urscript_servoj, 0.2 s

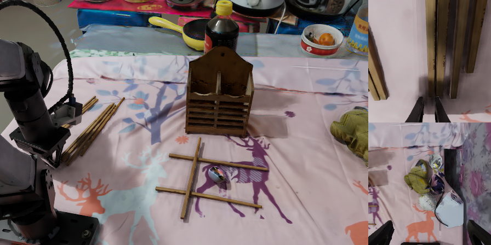R joints -12 78 98 -84 -6 -12, 278 -354 297, 43 0 -90, 1 -100 0, 93. L joints 20 70 30 -50 0 34, 144 363 13, -1 0 -100, -23 -97 0, 17. Camera -238 1 554, 71 14 -69, 19 -98 0
servoj([-0.2172, 1.3670, 1.7036, -1.4675, -0.0962, -0.2067]) # right
rq_move(0) # right
servoj([0.3537, 1.2289, 0.5209, -0.8714, -0.0040, 0.5908]) # left
rq_move(209) # left

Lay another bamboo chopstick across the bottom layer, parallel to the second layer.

servoj([0.3225, 1.2648, 0.5523, -0.8465, -0.0016, 0.5461]) # left
rq_move(208) # left
